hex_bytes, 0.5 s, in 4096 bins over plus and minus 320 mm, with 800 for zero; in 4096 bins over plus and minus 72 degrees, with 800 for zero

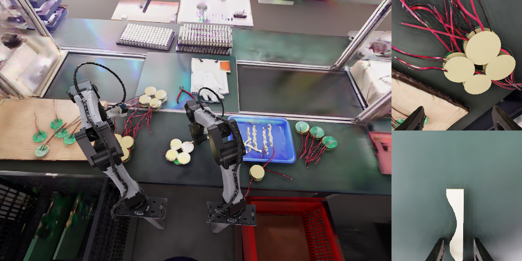R 28 950 493, 0 100 -2, 32 -2 -95, 34. L -376 823 483, 0 100 -2, 55 -2 -84, 75. Camera 964, 2 87 50, 100 -2 0

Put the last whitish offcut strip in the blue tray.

80B7F9787814801802FFF8008008008008008002FD
